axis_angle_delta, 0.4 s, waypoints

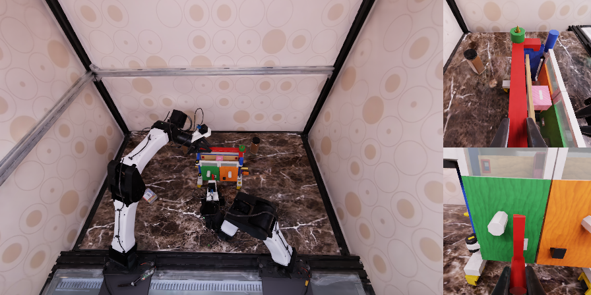R 311 -16 90, 100 3 -9, 3 -100 1, 15. L 427 4 224, -3 -87 -50, -100 3 0, 20. Camera -121 -72 885, 64 2 -77, 2 -100 -1

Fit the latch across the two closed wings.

right position: 0.4 -0.1 0.5; rotation: 0.29 -0.30 0.91 1.7; gripper: 0.0
left position: 0.3 0.3 -0.1; rotation: 0.30 -0.01 0.95 2.9; gripper: 0.0
